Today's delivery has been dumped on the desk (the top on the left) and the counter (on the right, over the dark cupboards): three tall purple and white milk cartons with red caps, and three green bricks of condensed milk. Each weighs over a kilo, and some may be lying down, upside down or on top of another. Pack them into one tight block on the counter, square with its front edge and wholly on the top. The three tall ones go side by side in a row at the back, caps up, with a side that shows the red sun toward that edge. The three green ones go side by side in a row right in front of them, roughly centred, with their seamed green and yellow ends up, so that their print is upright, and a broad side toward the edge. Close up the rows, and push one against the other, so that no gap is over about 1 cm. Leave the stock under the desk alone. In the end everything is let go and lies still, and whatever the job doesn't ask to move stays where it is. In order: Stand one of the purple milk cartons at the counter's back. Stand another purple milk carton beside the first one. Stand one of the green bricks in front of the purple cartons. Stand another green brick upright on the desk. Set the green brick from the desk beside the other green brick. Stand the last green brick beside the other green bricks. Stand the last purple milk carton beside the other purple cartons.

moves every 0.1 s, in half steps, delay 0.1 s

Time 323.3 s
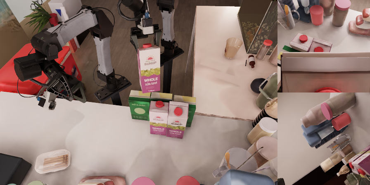C550 R440616342566536434507585553092 L498605382509564424401495484068

L477386472464504505490
L466384460461506506490
L480384474462504507490
L480392474464506508490
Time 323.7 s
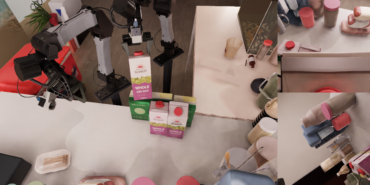C550 R440616342566536434507585553092 L490608375504565424400497492068

L478396470465506507490
L472396459462508507490
L484388470462504510490
L491398471467504508490
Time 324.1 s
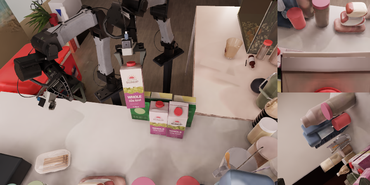C550 R440616342566536434507585553092 L483614368500566425400499499068

L496404468468504507490
L494424455472506505490
L496420465473504506490
L502436467476504506490
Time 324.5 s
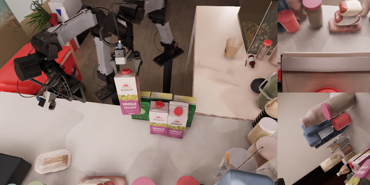C550 R440616342566536434507585553092 L478620363496568426400501506068

L506430468473504506490
L510424464473504506490
L516414472472500505490
L518438473477500502490
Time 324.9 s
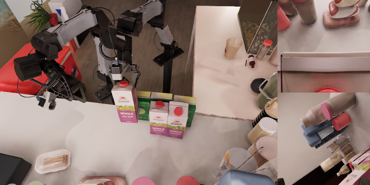C550 R440616342566536434507585553092 L475631358493572431401503513068

L517448475480502501490
L515458473483502501490
L515444476480500501490
L517446478480500501490
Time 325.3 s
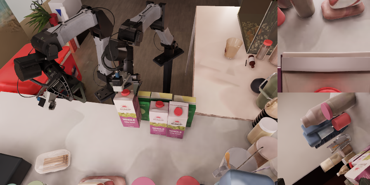C550 R440616342566536434507585553092 L476641356493577437402505517068

L517440480479500503490
L519434482479500503490
L517428480476498503490
L516424479476498503490
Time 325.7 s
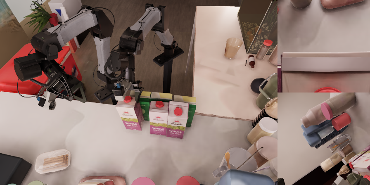C550 R440616342566536434507585553092 L477649357493580441402506520068

L513416479475496505490
L513410479475496505490
L513410479473496506490
L514410478475496505490
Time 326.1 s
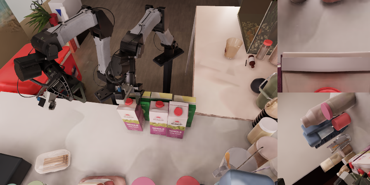C550 R440616342566536434507585553092 L477652357494582443402507521068

L516412479475496505490
L516410479475496505490
L514408481475496505490
L511404481473496503490
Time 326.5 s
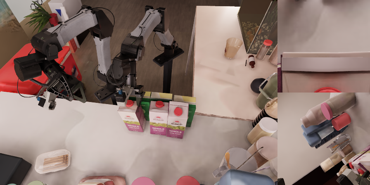C550 R440616342566536434507585553092 L478655357494582444403507522068

L511402481472496505490
L511400481472496505490
L511402481473496503490
L510402482475494505490
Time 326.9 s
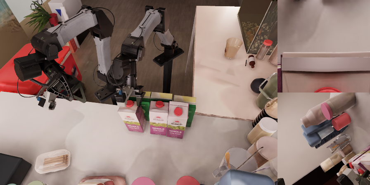C550 R440616342566536434507585553092 L478655356493582444403507522068

L512402484475494505490
L512404484475494505490
L507406485476496506490
L505410491479496506490
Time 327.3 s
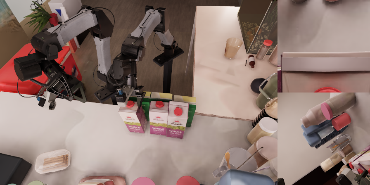C550 R440616342566536434507585553092 L479653355495581441403509520068

L501422496483498507490
L498444499488500505490
L499480502
L497514500
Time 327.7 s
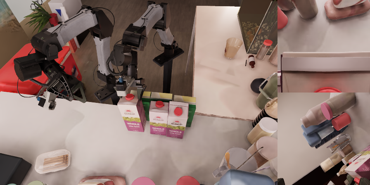C550 R440616342566536434507585553092 L480640354493574433402508518068

L496534499507502498490
L494536498507502498490
L493534499507502498490
L496534499507502498490
L496534499507502498490
L496534499507502498490
L496534499507500498490
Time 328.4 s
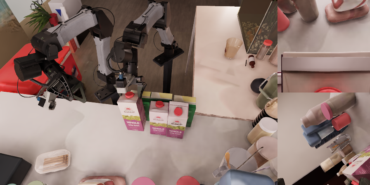C550 R440616342566536434507585553092 L480638354493573432402508519068

L497532500507500498490
L497528500507500498490
L499518502
L500506503
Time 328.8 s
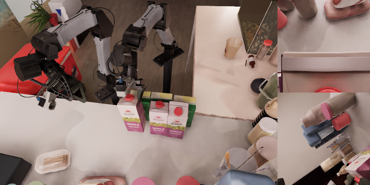C550 R440616342566536434507585553092 L479643353493575434402508519069

L502498504
L502496504
L502496504
L500494503
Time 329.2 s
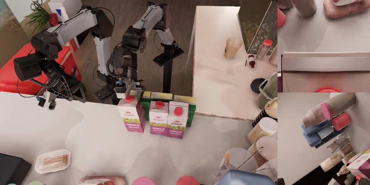C550 R440616342566536434507585553092 L479644354493576435402508519069

L500492503
L502492501
L502492501
L502492501
L500490500
L500492500
L505500504
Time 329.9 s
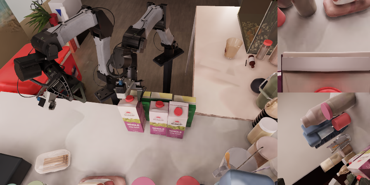C550 R440616342566536434507585553092 L479644354493576435402508519069

L509506505
L516518512500500500490
L522514517
L527500518
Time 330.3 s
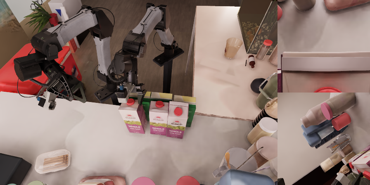C550 R440616342566536434507585553092 L480652355495578438402509520068

L528480514493500505490
L525472511493500505490
L520478507493500505490
L516482506495502503490
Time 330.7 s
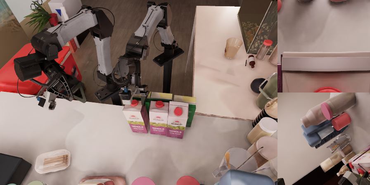C550 R440616342566536434507585553092 L483655357495578438402508519068

L516486506
L516492506
L515492507
L516496506
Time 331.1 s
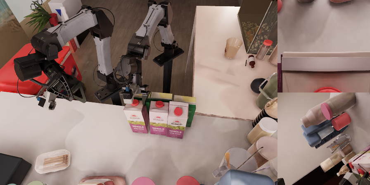C550 R440616342566536434507585553092 L483655357494578437402507519068

L516500506
L515502505
L515500505
L515500505
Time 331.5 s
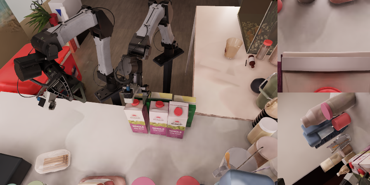C550 R440616342566536434507585553092 L483655358493577436402507518068

L513500503
L513500503
L513500503
L513500503
L510500504
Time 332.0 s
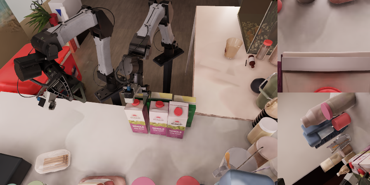C550 R440616342566536434507585553092 L484656358492577436402506519068

L509500502
L506500502
L504500501
L504500501
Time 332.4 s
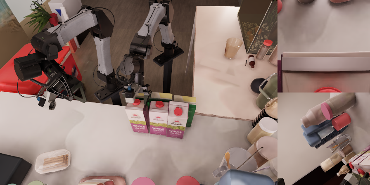C550 R440616342566536434507585553092 L485655358492577436402507520068

hold
hold
L495502503501500498515
L486506507501500498515
L486506507501500498513
